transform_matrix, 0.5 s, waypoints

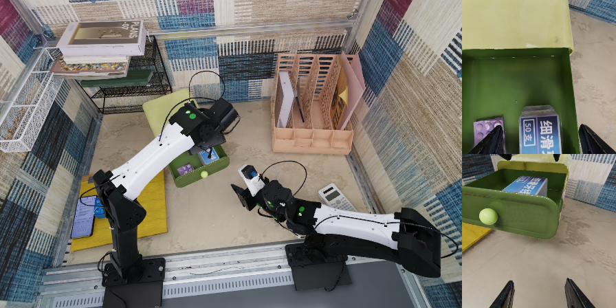R 215 -70 173, 75 58 -32, 61 -79 1, 50. L 336 39 259, 55 12 -83, 31 -95 7, 76. Camera -150 -21 901, 55 -3 -84, -10 -100 -2
right matrix: 0.252 0.613 0.749 0.215 0.202 -0.790 0.579 -0.070 0.947 0.006 -0.322 0.173; gripper: 0.050
left matrix: 0.777 0.310 0.547 0.336 0.293 -0.948 0.121 0.039 0.557 0.066 -0.828 0.259; gripper: 0.076

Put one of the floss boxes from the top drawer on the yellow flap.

left matrix: 0.791 0.310 0.528 0.327 0.309 -0.946 0.092 0.030 0.528 0.091 -0.844 0.221; gripper: 0.074
